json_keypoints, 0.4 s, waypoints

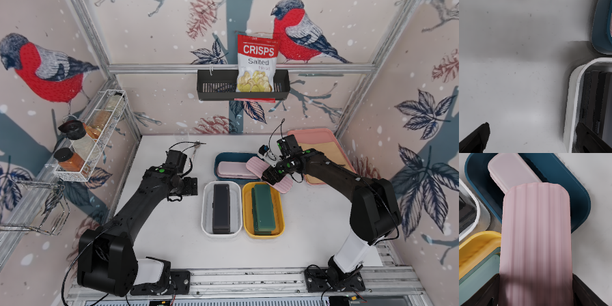R 384 -109 137, 35 36 -86, 72 -69 1, 74. L 295 251 151, 37 -1 -93, 6 -100 3, 91. Camera -128 74 882, 64 -1 -77, -2 -100 1
{"right": {"points": [341.1, -152.7, 240.2, 349.8, -76.8, 136.3, 417.5, -142.0, 136.9]}, "left": {"points": [251.0, 252.3, 262.3, 298.1, 196.2, 152.3, 291.8, 306.6, 149.0]}}

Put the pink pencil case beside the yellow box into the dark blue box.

{"right": {"points": [397.0, -105.3, 244.5, 396.6, -39.3, 140.8, 446.6, -58.2, 142.3]}, "left": {"points": [254.3, 302.6, 263.5, 304.5, 246.1, 154.9, 303.9, 357.3, 153.8]}}
